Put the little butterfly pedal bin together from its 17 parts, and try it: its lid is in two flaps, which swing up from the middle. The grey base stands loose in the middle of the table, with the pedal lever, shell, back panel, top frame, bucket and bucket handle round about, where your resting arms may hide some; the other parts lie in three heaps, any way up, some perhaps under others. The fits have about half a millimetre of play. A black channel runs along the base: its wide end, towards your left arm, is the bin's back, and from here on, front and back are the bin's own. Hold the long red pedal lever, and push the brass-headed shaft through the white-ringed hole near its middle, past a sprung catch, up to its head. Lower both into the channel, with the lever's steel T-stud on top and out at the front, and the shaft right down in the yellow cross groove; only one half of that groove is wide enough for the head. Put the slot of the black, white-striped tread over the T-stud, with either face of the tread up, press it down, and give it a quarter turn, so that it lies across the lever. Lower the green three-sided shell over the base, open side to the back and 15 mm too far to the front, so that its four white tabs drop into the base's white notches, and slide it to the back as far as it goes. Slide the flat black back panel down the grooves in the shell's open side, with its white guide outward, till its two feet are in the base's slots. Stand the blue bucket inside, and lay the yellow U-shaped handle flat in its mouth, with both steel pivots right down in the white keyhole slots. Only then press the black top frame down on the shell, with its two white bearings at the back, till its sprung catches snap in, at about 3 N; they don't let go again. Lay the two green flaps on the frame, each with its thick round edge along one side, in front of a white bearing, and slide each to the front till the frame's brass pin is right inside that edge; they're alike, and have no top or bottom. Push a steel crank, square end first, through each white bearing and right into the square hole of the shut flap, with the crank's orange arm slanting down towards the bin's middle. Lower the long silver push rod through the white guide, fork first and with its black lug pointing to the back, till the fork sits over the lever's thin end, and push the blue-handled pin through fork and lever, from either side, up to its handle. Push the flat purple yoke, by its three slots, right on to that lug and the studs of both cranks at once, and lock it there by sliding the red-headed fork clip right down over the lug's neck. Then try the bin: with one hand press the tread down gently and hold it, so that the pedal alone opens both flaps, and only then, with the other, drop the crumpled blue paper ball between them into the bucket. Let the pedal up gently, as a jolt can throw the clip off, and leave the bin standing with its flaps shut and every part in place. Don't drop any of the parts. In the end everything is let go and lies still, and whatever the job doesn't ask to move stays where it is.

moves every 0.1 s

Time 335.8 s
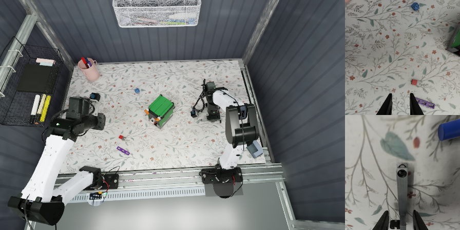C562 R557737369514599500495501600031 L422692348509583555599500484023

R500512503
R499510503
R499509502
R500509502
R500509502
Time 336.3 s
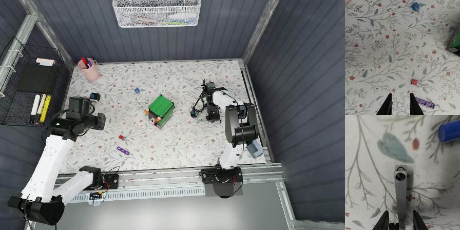C562 R557739370514599499495501600031 L422692348509583555599500484023

R500507501
R500504501
hold
hold
hold
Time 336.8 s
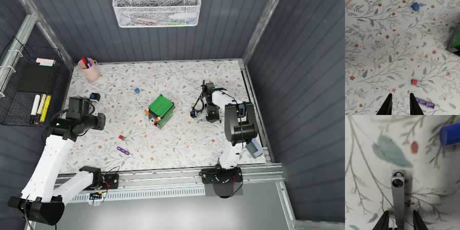C562 R557740370514599499495502600031 L422692348509583555599500484023

hold
hold
R500500499500500501475
R500500500500500501475
R500500500500500501488
hold
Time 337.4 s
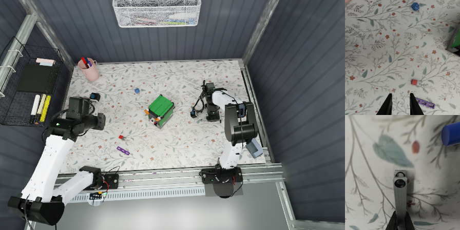C562 R557740370514599499495502600010 L422692348509583555599500484023

hold
hold
R499490500 L504499499500504503516
R497481500 L509497499500508506516
R491473498500504503500 L514494498500514511512
R485466497501509506500 L517491497501517514500
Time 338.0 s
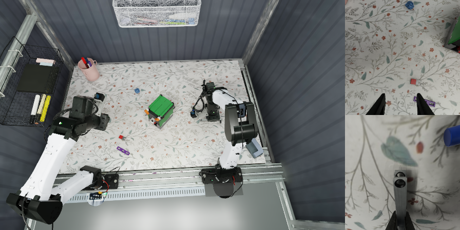C562 R557739369513599496495504600010 L425692348510584554597503478040

R479466496501515509500 L516489495502519517500
R475468492500519512500 L515490493502519518500
R471472489499521513500 L513490493502519519500
R469474487498522514500 L512490493503519519500
R468472488497522514500 L511490493503519519500
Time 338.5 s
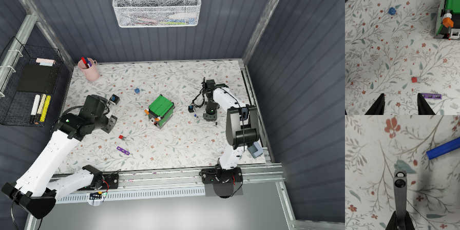C562 R550732366499600492515508599010 L434688347509584554586521453041

R468471489497523514500 L511489492504520519500
R468470489496523514500 L512489492504520519500
R468469488495523514500 L512488492505520519500
R468468488493523514500 L512488491505519520500
R469468488493523514500 L511488491506519520500
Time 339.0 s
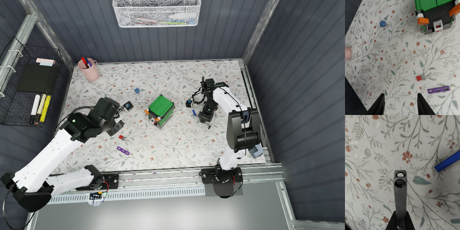C562 R540726361482597487538520590010 L442684344508582556563540433041

R469469487492523514500 L511488491506519519500
R469469486491522513500 L510488492507519519500
R469470486490522513500 L513489493507519519500
R470471486489521513500 L515489494508519519500
R471471486488521513500 L519492496508519519500
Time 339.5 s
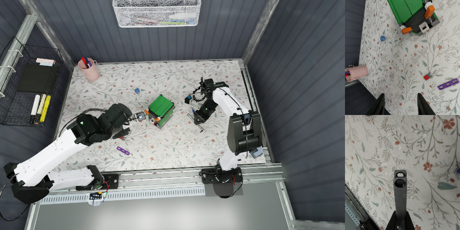C562 R530719355463591480558539572010 L452680340508579561530556423041

R471471486488521513500 L521493499509519519500
R471472485487520513500 L526496501509519518500
R472473485486520512500 L530498502510519518500
R473474483484519512500 L536499503511519516500
R474476482483519511500 L540500503512519515500
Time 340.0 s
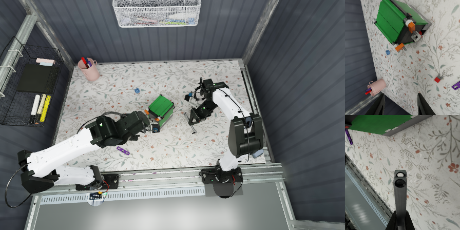C562 R522713351448582476567557548010 L464681339507576564495565424041

R475475481482518511500 L542500501512519514500
R476474481481517511500 L543500500513519514500
R481478486486513509500 L530497501510513509500
R482479486486512509500 L529498499511512509500
R482478485485512509500 L532499497511513510500
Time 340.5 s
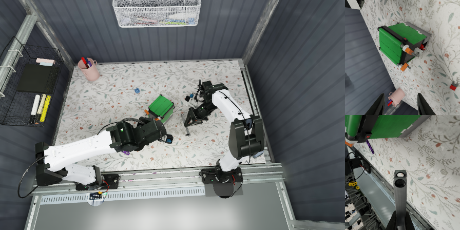C562 R517708347436572472568570523010 L478684338511571570468569435041

R484479487488510507500 L527499497510511508500
R484478487488509507500 L531502494510512509500
R485478486487510508500 L532502493511513510500
R487480488489508507500 L527502494509511509500
R490484490492505505500 L530504490510512510500
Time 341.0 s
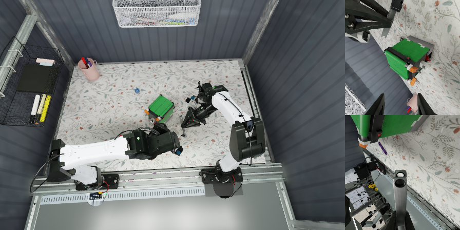C562 R513704344429564470566575504010 L491688334515567573449568448041

R492486494496502504500 L531504488511513510500
R494488494498501503500 L527501490510511508500
R495489495 L529504486510512509500
R495489496 L528504486511511509500
R495490496 L526503488511510508500
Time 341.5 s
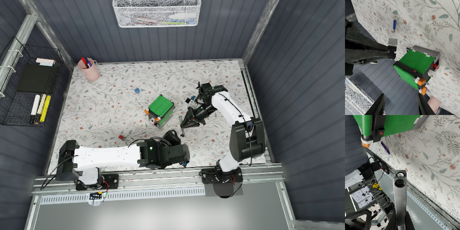C562 R512703343428562469565576501010 L502692328520562576433565464041

R496491496 L524505486510510507500
R497492498 L520503490509508506500
R499495500 L517502491509507506500
R499498501 L515503492508506506500
R500499502 L513502493507505505500
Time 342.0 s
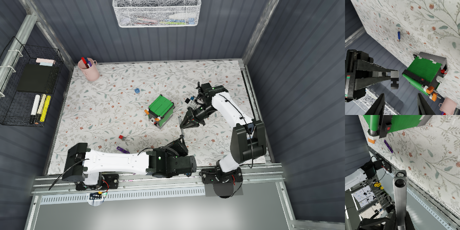C562 R511701342427560469564577501010 L509695323524558578425562478041

R500499502 L509499497506503503500
R500499502 L507498501505501501500
L506499505504500501500
L506502507503500501500
L506505508503500502500
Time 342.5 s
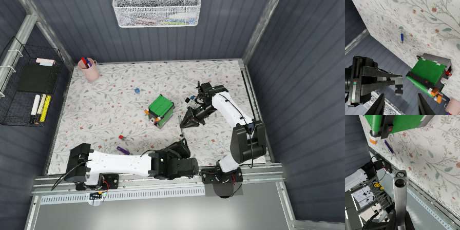C562 R511701342427560469563577501010 L512695323526556579423561482041

L505505509503500502500
L503505508503499502500
L501504507502499502500
L499504505502499502500
L498504505502499502500
